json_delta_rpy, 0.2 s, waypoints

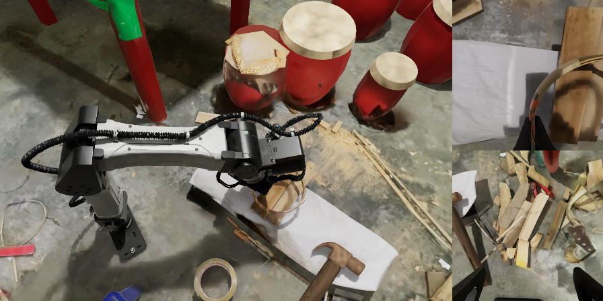R 274 -352 312, 48 2 -87, 2 -100 -1, 94. L 346 189 148, 28 13 -95, 42 -91 0, 5. Camera 154 5 797, 23 38 -89, 85 -52 -1

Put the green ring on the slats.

{"left": {"position": {"x": -2.3, "y": 1.0, "z": -0.2}, "rotation": {"roll": 0.5, "pitch": 0.8, "yaw": 0.0}, "grip": 0.00}}
